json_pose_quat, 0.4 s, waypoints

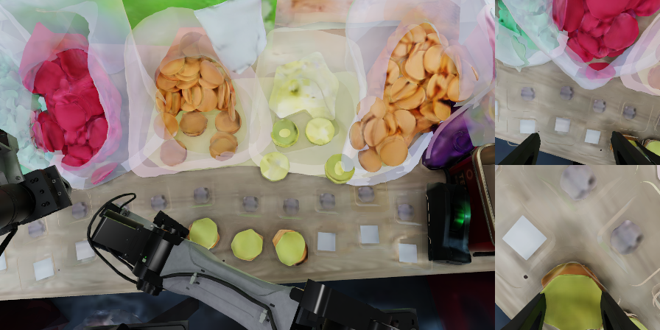R 202 176 43, 19 26 -95, 81 -59 0, 53. L 276 337 174, 30 9 -95, 35 -94 3, 72. Camera 149 -6 761, 27 -1 -96, -5 -100 -1
{"right": {"position": [0.202, 0.176, 0.043], "rotation": [0.073, -0.880, -0.447, -0.144], "gripper": 0.053}, "left": {"position": [0.276, 0.337, 0.174], "rotation": [0.015, -0.971, -0.179, -0.159], "gripper": 0.072}}

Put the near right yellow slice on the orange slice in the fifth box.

{"right": {"position": [0.200, 0.176, 0.032], "rotation": [0.073, -0.879, -0.448, -0.143], "gripper": 0.068}, "left": {"position": [0.274, 0.341, 0.174], "rotation": [0.023, -0.971, -0.187, -0.147]}}
